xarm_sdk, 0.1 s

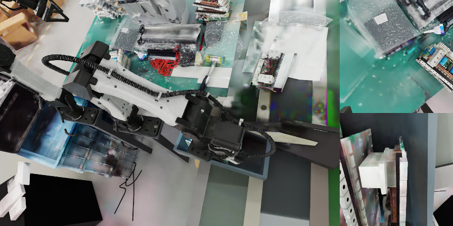R -50 -453 42, -9 3 -100, -98 19 10, 7. L 313 159 283, 29 -32 -90, -60 -80 9, 93. Camera -169 -576 668, 31 39 -87, 26 -91 -32
right.set_servo_cartesian([-50.3, -453.0, 42.2, 174.5, 0.9, -101.3])
right.set_gripper_position(62)
left.set_servo_cartesian([312.6, 158.6, 282.5, 174.5, -24.8, -34.7])
left.set_gripper_position(845)

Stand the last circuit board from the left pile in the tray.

right.set_servo_cartesian([-49.4, -456.5, 34.4, 174.6, 0.0, -101.0])
right.set_gripper_position(0)
left.set_servo_cartesian([312.5, 158.6, 282.5, 174.5, -24.8, -34.7])
left.set_gripper_position(850)
